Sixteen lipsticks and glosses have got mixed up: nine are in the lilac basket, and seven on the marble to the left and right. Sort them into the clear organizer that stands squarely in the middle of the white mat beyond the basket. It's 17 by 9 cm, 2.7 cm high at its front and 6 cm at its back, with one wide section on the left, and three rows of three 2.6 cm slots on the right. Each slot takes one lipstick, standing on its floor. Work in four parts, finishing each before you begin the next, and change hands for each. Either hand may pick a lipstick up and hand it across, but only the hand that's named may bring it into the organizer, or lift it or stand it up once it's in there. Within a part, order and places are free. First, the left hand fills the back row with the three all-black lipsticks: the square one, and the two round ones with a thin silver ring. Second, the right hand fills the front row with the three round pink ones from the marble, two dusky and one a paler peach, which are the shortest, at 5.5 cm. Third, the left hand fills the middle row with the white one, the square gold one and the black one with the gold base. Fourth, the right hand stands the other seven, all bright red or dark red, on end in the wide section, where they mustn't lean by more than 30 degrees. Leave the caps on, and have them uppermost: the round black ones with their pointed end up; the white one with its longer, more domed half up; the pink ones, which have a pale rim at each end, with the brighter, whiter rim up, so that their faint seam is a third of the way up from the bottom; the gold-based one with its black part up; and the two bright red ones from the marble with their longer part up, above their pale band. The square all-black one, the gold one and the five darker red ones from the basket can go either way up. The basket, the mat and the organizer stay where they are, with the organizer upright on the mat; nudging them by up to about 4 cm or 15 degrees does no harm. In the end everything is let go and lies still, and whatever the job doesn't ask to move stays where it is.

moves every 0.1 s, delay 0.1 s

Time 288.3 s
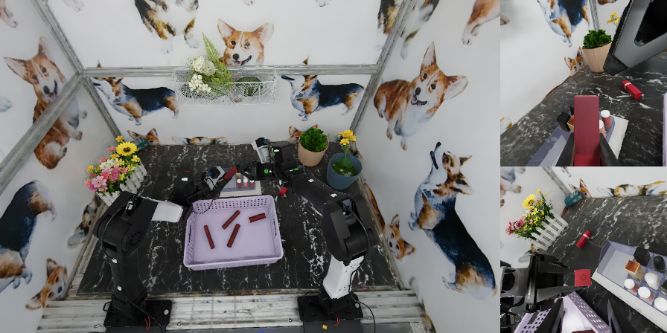C550 R488671396418542538557558559042 L475682397578511561558524422019

R500503499
R500503499
R500502499
R500502499
R500502499
R500502500
R500502500
R500502500
R500502500
R500502500
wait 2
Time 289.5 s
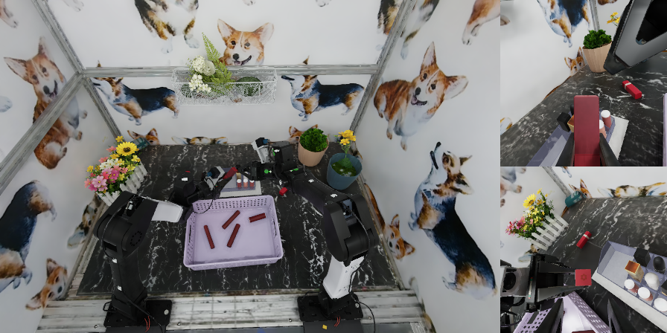C550 R488671396418542538557558559042 L475682397578511561558524422020

hold
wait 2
R497502501
R494502502
R490504504
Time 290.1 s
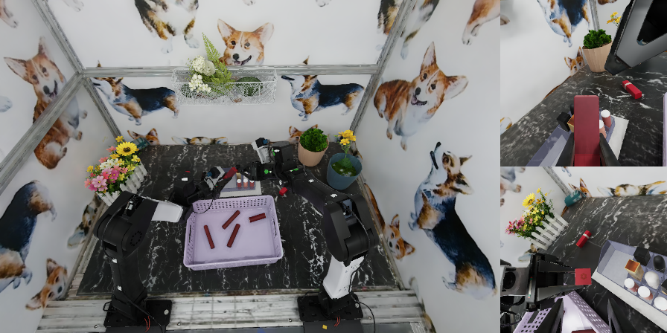C550 R488671396418542538557558559042 L475682397578511561558524422020

R486506507
R485506510
R487504512
R491500512
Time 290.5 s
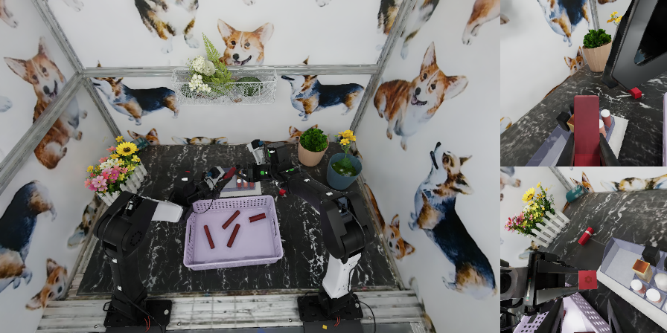C550 R484674396417544535556558559042 L475683397578512561558524422019

R492499512503502501500
R492499512503502501500
R493500511502502501500
R493500511
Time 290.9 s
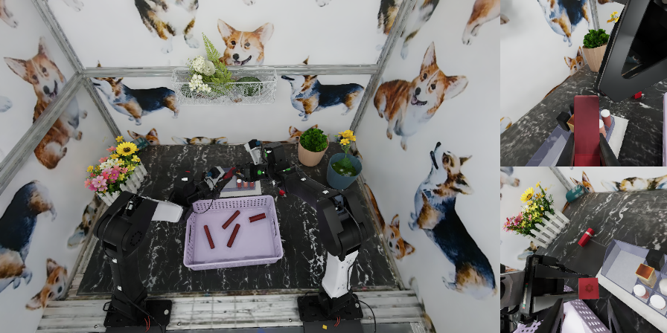C550 R482674397417544535556558560042 L475683397578512561558524422019

R493499511502502501500
R493499511502502501500
R494499510502502501500
R495499509502502501500
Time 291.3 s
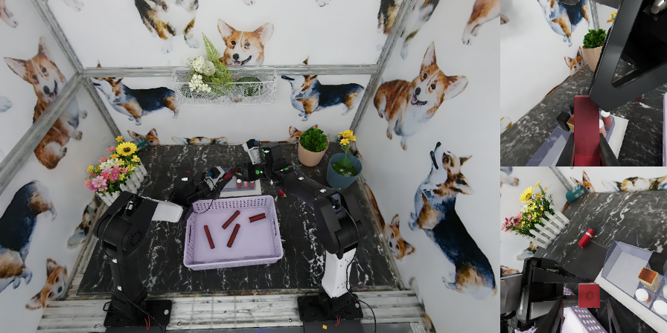C550 R481675398417544535555558560042 L475683397578512561558524422019

R496499509502502501500
R497498509502502501500
R497498509502502501500
R498498508502502501500
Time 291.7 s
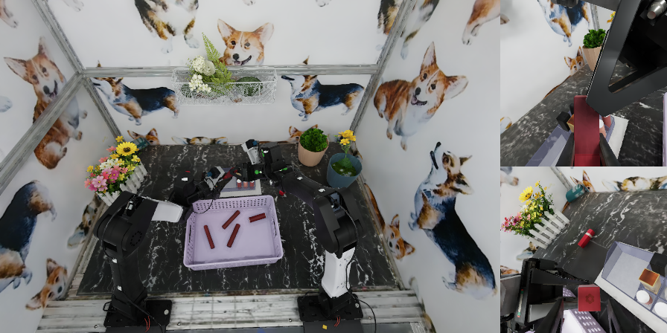C550 R480675398417544535555558560042 L475683397578512561558524422019

R498498508502502501500
R498498506
R499498504
R499499502
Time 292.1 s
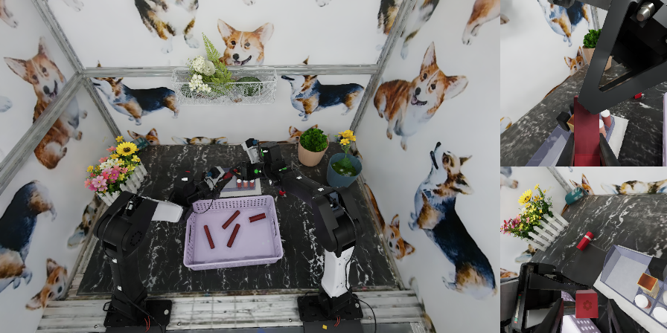C550 R480675399417543536556557560042 L475683397578512561558524422019

hold
hold
hold
R500501500499500500469
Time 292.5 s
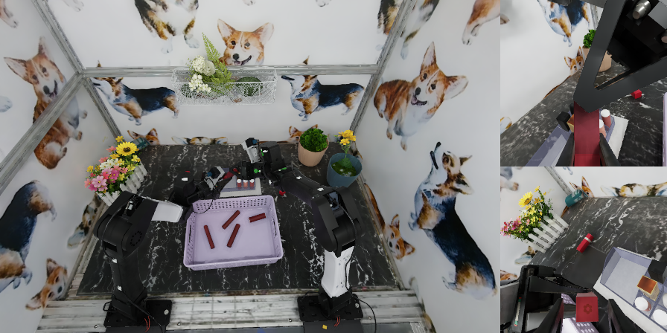C550 R479675400417542537556557560042 L475683397578512561558524422019

R500501500500500500469
R500501500500500500483
R500500498500499500491
R500500498500499500492
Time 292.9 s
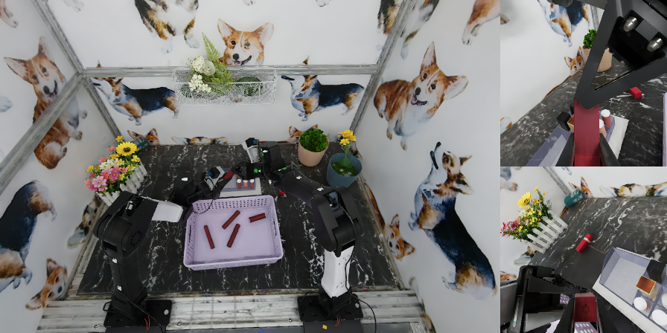C550 R480675400418542538556557560020 L475683397578512561558524422019

R500500498500499500492
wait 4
L500499499500500500518
L500499499500500500518
L500499499500500500514
hold
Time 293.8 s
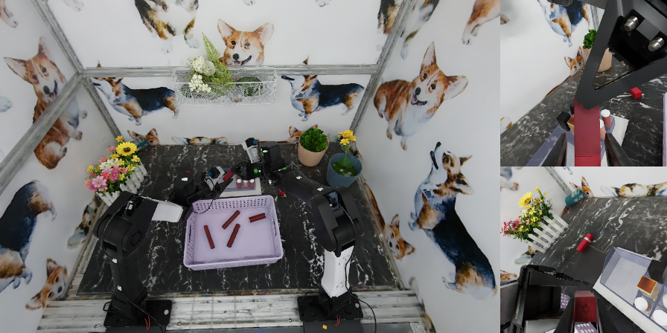C550 R479675400417542537556557560020 L475683397578512561558524422036

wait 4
L499498496
L498497494
L492495489
L487490485
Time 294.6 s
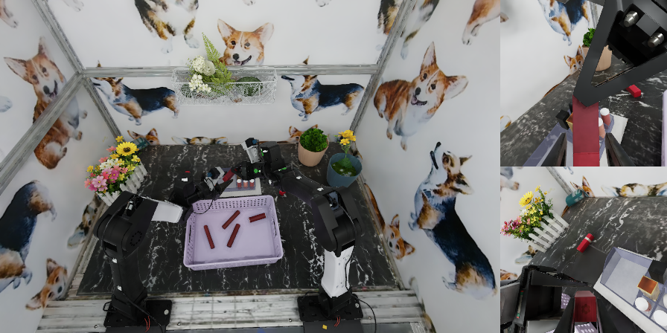C550 R479675400417542537556557561020 L475684397578513561558523422036

L485486480500501502500
L486486477499502503500
R496501508500502497490 L496494470496504507500
R491502515501503493490 L504504465493506510500
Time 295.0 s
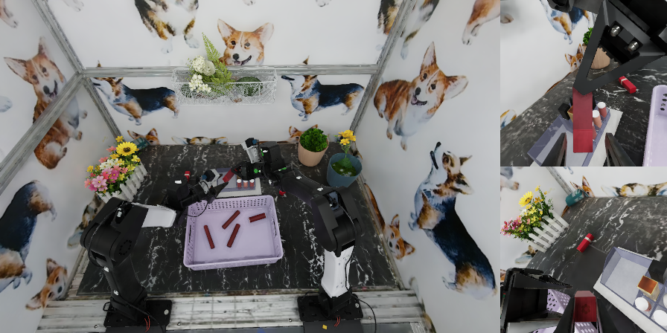C550 R479675400417542537556557560020 L470680391577515562558524422036

R485502527503505488490 L513513464490507513500
R481504534505507484490 L518518464488506514500
R482510535505508480490 L521523466487505515500
R485515534505509477490 L521524469487504515500
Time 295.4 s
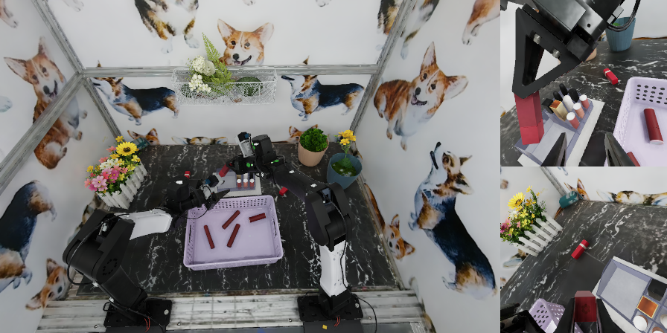C550 R473673407422548541562549561020 L474681382578527556551524417036

R489519530505509474490 L521523474488503515500
R493520526505508473490 L522519478490503515500
R497521520504508472490 L522517481491503514500
R499521516504507472490 L521519482491503514500
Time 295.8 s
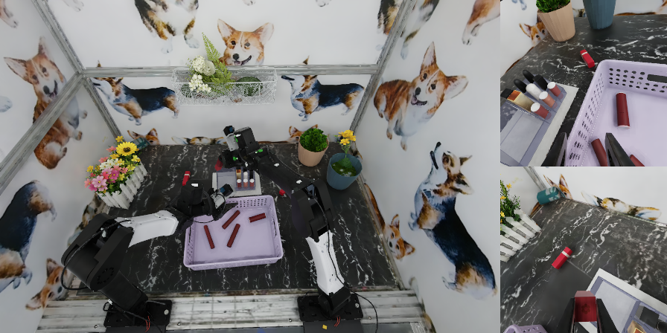C550 R466675416435559548573530561020 L482688373576545547543520412036

R502521511504506472490 L519523484491503514500
R505521507503505474490 L516528486490503514500
R508519504502505478490 L511528489491502512500
R511518503501504484490 L507525491492501510500
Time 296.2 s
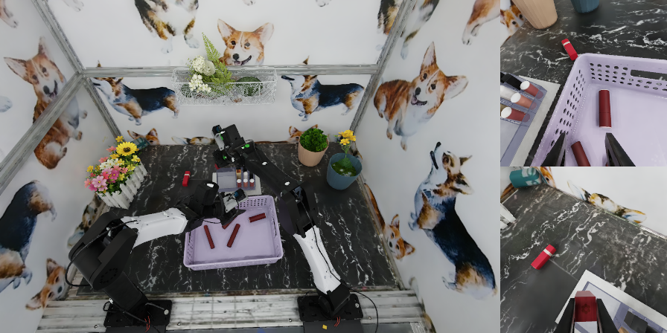C550 R463677418449568553579512560020 L489692368572555541538518409036

R511517503500504490490 L506520493494501508500
R509514504500503494490 L506516495496502507500
R506514505500503496490 L507513496496502506500
R505513504500503497490 L505509497497502504500
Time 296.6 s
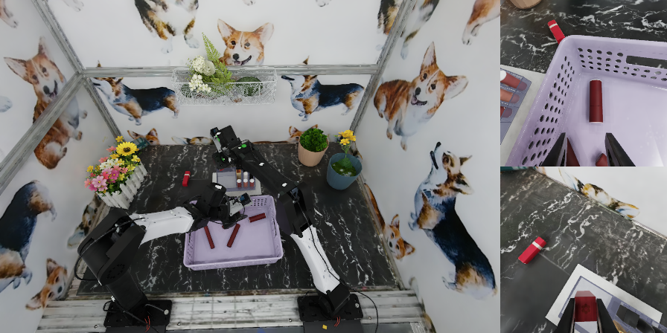C550 R464679418458573554580503559020 L490699366567564536535515408036

R504512505500503497490 L505509497497501503500
R503511505501503498490 L505510496498502503500
R502509506501502498490 L506511496497502504500
R502510505 L506510497497502504500
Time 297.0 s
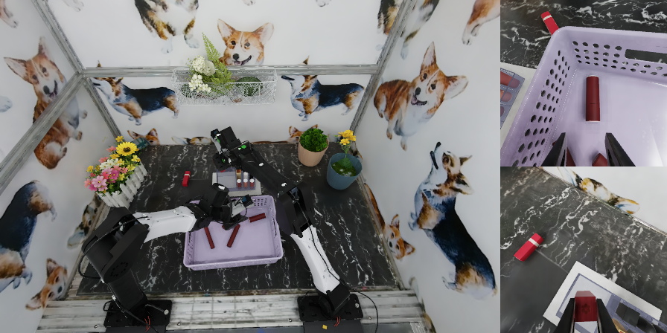C550 R465682418459574554581502559020 L491702365565568534534513407036

R501506506 L505506498498501502500
R501506506 L504504499
R501506506 L503503499
R501506506 L503503499
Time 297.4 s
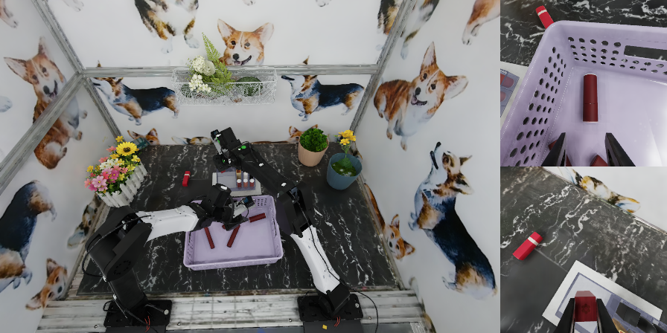C550 R465682418460574553581501559020 L492703365564570533533513407036

R501506506 L503503499
R501506505 L503503498
R501503505 L503502499
R500498503 L503500499
R500497502
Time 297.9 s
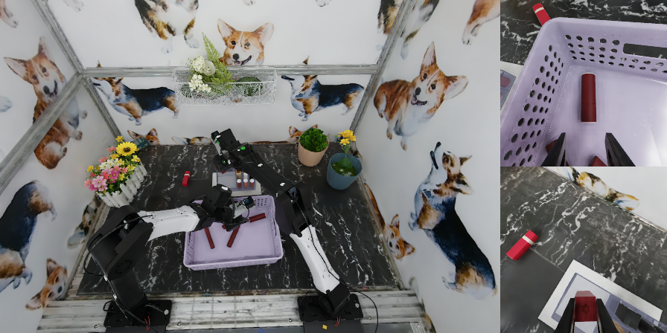C550 R465685419461575554581500558020 L492704364564570532533512406036

R500498501
hold
hold
hold
